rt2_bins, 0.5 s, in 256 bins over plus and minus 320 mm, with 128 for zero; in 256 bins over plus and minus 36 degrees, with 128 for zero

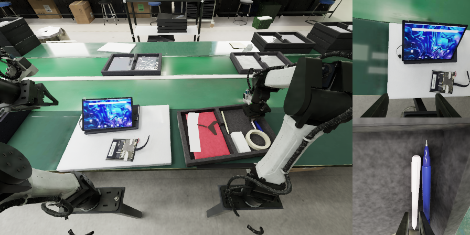R 332 -404 36, -1 -21 -98, 8 -98 21, 14. L 236 400 265, 44 -10 -89, 8 -99 15, 60. Camera -85 -16 588, 62 -1 -78, -2 -100 0

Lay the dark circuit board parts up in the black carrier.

0 116 177 145 139 137 187 201 128 128 128 128 128 128 93
